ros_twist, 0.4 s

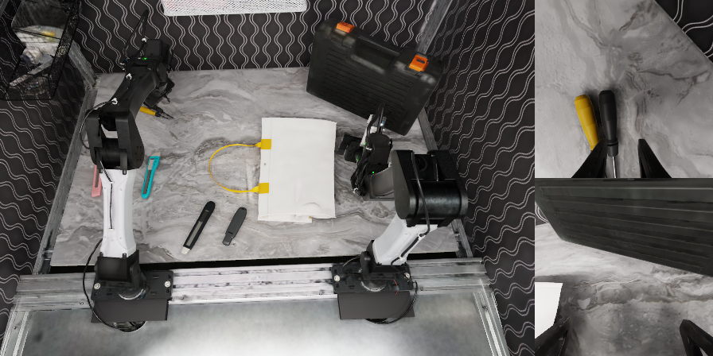R 393 -329 65, 90 -10 -43, -18 -97 -16, 95. L 589 312 66, 42 36 -84, 75 -65 10, 30. Camera -163 -41 885, 47 -1 -88, -3 -100 -1

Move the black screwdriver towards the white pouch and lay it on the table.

right_twist: {linear: {x: 0.000, y: 0.000, z: 0.000}, angular: {x: 0.00, y: 0.00, z: 0.00}}
right_gripper: {position: 0.095}
left_twist: {linear: {x: 0.009, y: 0.002, z: -0.004}, angular: {x: 0.02, y: 0.02, z: 0.04}}
left_gripper: {position: 0.029}
